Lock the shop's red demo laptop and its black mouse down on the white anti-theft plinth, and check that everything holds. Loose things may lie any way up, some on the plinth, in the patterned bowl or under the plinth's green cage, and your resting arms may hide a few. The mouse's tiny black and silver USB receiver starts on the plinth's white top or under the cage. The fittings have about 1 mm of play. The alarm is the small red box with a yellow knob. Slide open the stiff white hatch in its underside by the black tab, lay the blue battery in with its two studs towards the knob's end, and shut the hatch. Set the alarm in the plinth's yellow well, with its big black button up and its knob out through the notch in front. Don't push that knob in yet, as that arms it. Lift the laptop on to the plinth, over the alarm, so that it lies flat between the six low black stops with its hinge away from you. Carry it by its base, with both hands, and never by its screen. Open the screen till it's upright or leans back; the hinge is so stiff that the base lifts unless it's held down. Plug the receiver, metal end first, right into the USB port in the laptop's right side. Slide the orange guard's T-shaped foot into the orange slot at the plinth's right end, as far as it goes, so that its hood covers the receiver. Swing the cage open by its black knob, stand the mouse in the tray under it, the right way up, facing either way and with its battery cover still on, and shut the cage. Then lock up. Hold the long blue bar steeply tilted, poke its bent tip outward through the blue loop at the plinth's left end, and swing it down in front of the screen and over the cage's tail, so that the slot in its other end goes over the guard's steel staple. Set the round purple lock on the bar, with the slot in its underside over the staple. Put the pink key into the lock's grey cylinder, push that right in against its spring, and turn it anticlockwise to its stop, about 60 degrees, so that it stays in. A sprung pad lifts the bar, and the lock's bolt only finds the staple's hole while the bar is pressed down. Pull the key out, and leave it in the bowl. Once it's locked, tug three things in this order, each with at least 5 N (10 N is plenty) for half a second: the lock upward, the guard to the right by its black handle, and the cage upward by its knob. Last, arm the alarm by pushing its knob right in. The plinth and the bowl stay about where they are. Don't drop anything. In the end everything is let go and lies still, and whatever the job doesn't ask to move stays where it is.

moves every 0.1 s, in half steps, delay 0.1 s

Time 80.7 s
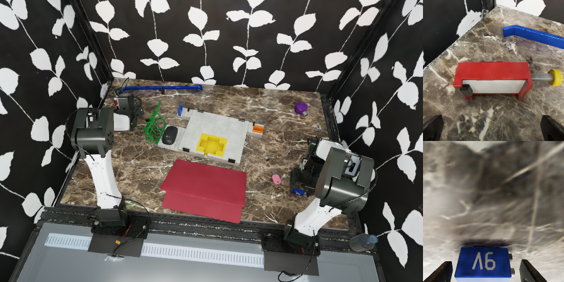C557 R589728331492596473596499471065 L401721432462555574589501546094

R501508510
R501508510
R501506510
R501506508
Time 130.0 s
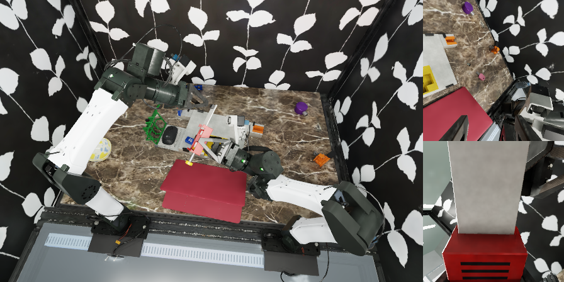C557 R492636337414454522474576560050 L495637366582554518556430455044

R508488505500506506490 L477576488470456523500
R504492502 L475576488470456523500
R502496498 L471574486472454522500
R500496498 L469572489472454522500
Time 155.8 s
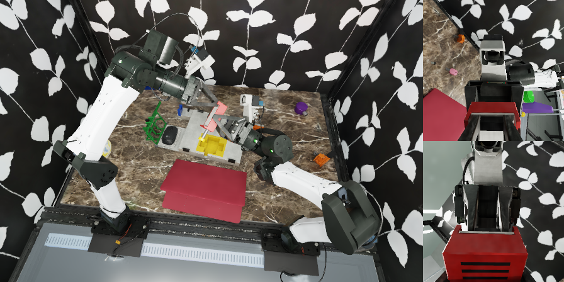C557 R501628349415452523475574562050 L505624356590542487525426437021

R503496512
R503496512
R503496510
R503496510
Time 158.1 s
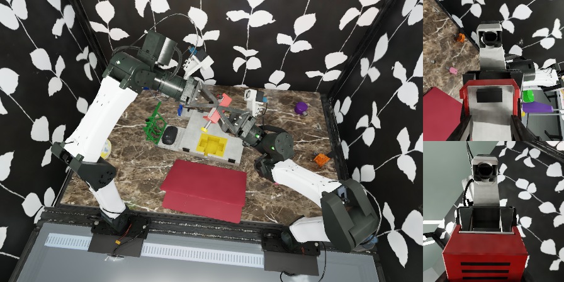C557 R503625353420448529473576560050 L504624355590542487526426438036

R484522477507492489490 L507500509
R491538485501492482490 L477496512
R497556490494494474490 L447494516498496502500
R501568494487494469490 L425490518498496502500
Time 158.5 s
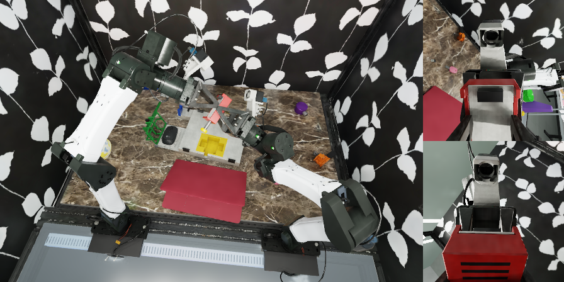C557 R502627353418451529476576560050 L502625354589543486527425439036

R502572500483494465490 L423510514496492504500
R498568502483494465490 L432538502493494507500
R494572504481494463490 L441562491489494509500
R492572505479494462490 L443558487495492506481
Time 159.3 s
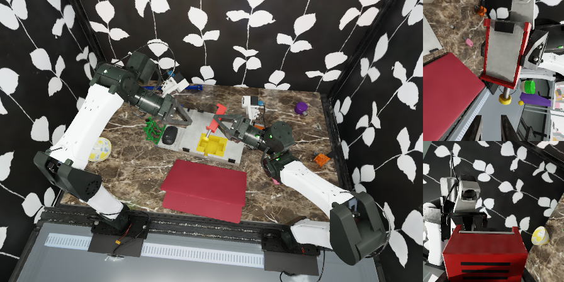C557 R503645359409486538504591542050 L484643352584552484541421455017

R498548500483494467490 L448560506501488508500
R500548500483494467490 L446562506503488510500
R500548500483494467490 L446562506503488512500
R498548500481494469490 L446564504503488512500
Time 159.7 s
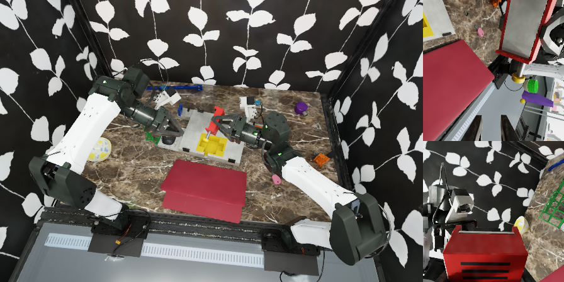C557 R503652362409504541519593533050 L477656350581556484548420463017

R498552502481494469490 L446566504501488514500
R497560506479494468490 L444568505501488514500
R497564506477496468490 L444568505501488514500
R497562506477496468490 L444570505501488514500
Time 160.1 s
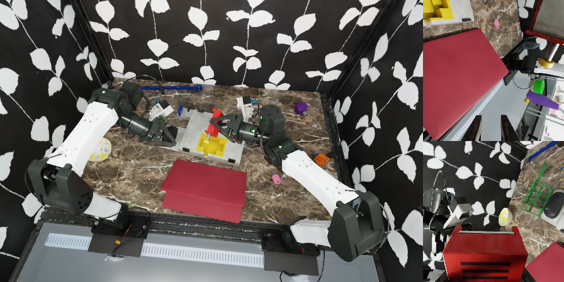C557 R502659365411522539533591524050 L470668348578560484555422471017

R499560506477496470490 L444570503501488516500
R499556506479496470490 L446568502501490516500
R498556504478496472490 L444570505499490516500
R498554502478496472490 L444572505499490516500
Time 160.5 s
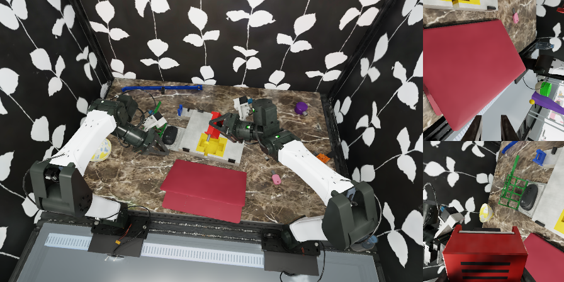C557 R503667369417540539548587513050 L463680346574565484561424478017

R496554500478496472490 L444574503499490516500
R494554500478494472490 L452578504499492514500
R494554500478496472490 L458582507501492512500
R496552500478496472490 L463584509501494512500
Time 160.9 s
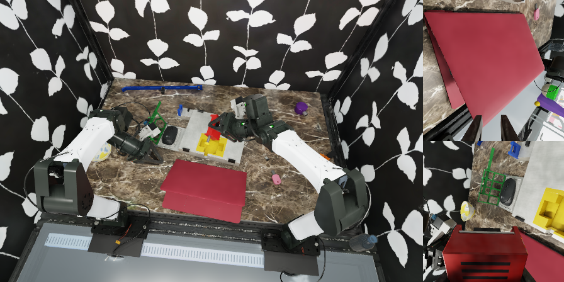C557 R503674372425556535561579504050 L457692344571568483567427485017

R498552500476496472490 L471590514503494510500
R498552500476496472490 L477592518507496507500
R498554498474496474490 L482592522508496505500
R498556496474496472490 L484590525510496503500
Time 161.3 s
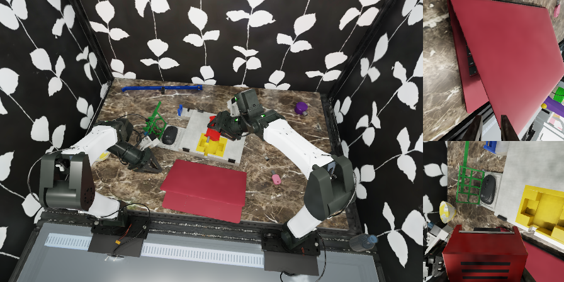C557 R503681375436570531573568496050 L454707342569570481569428488017

R498556494472498472490 L486590527510496503500
R498554496474498472490 L488590527512496503500
R500562498469500468490 L488562527512496503500
R502570500465500465490 L488532529512496503500
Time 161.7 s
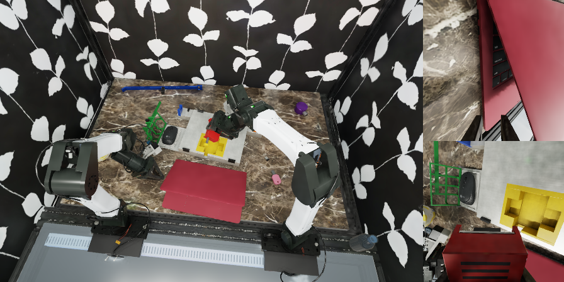C557 R503688379448582524582556488050 L454720342569570481569429488017

R502578502463502461490 L488510529512496503500
R506582496460502457490 L488504521508496503500
R509584491458502455490 L487504515504496504500
R513578487456504455490 L487502513
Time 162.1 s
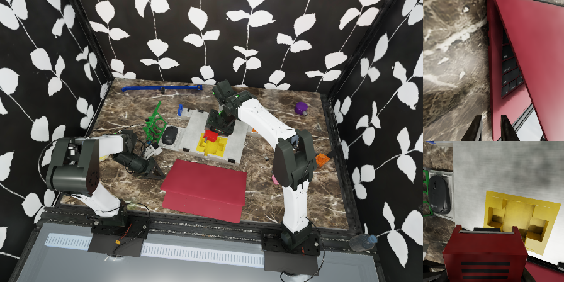C557 R501699385466593514591537481050 L454721344569571485569429485017

R516560477463504467490 L491502509
R519554466468504475490 L495500508
R521548458472504482490 L497500506
R511542467477502488490 L499498506
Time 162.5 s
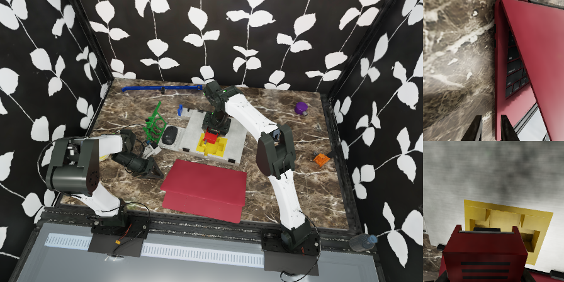C557 R503706386479598505595521477050 L453722345568572486570430486017

R504542472479502490490 L498498504
R502540474481502492490
R500536474481502494490
R500532474481502494490
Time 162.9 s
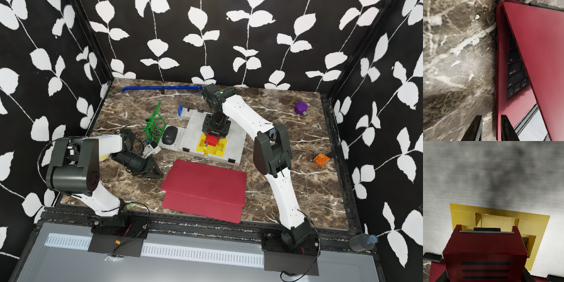C557 R503711386483599503596517477050 L453722346568572486570430485017

R500532476482504496490
R502532474482504496490
R502528472482502496490
R502522472484502495490
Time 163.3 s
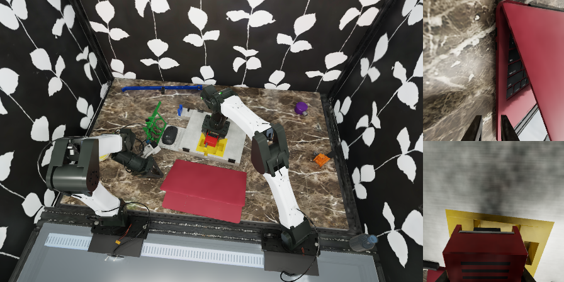C557 R503713387485599502596515476050 L453722346568572486570430485017

R502518472484502497490
R502516470486502497490
R502516470484502497490
R502516470484502497490
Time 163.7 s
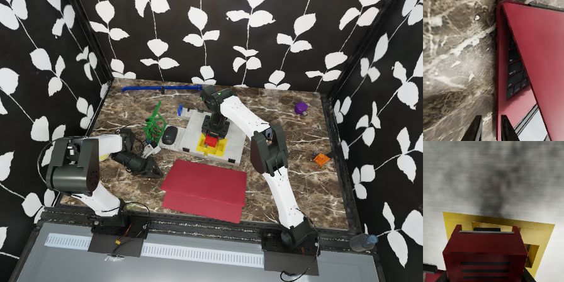C557 R503714387486599502596514476050 L453722346568572486570430485017

R502514472486502499490
R500510478490502501490
R499506486492500501490
R499504488
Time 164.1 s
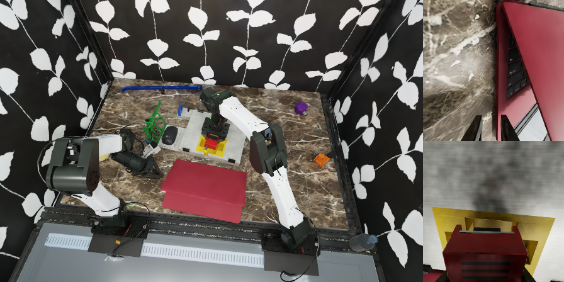C557 R503715385487599497596512474050 L453722346568572486570430486017

R500502494
hold
hold
hold
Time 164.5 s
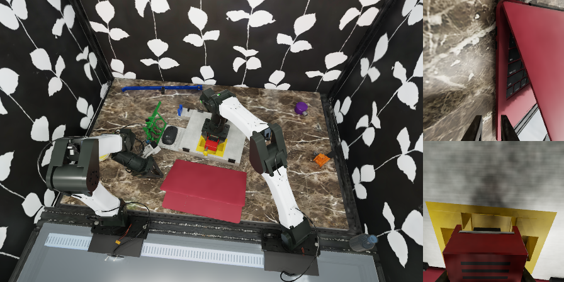C557 R503715383487599495596511474050 L453722346568572486570430486017

hold
hold
hold
R498496504
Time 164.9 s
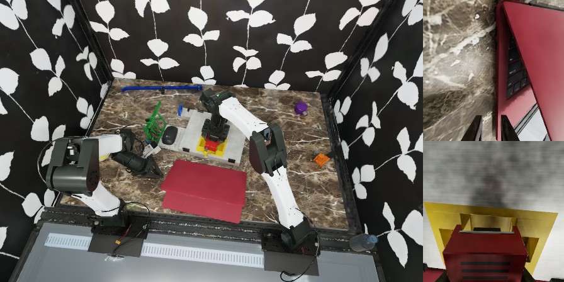C557 R503716383487599495596511474050 L453722346568572486570430486017

R498496502
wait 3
R500502496502498500490
R500508494504496502490
R500508494
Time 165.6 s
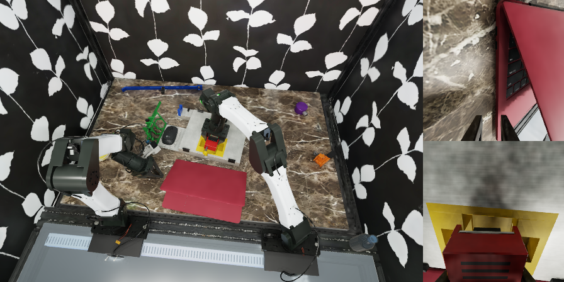C557 R503717383487599495596511474050 L453722346568572486570430486017

R500500496
R498482502506498501490
R500478504506500501490
R500478502506500501490
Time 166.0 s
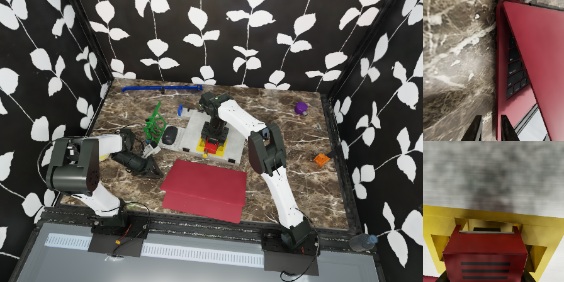C557 R503719382487599494596511475050 L453722346568572486570430486017

R502480502
R500484502
R500492502
hold
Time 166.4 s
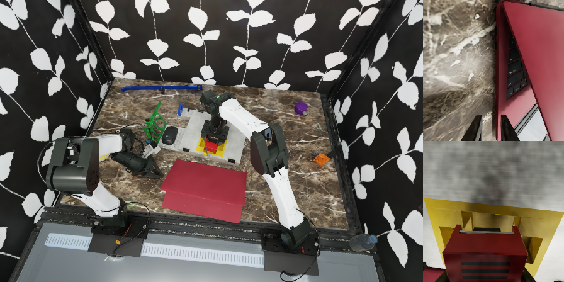C557 R503716383486599496596513475050 L453722346568572486570430486017

R502506500
R502504500
R502504500
R500504500
R500504500
R500504500
R500504500
R500504500
R500504500
R502504502498500500490
R504504504496498502490
R504508504
R502512504
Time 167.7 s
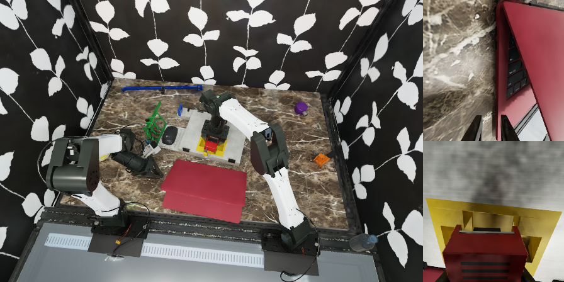C557 R503716383486599497596513476050 L453722346568572486570430486017

R500518502
R502520502
R502524502
R504524502
R508526499
R512524497
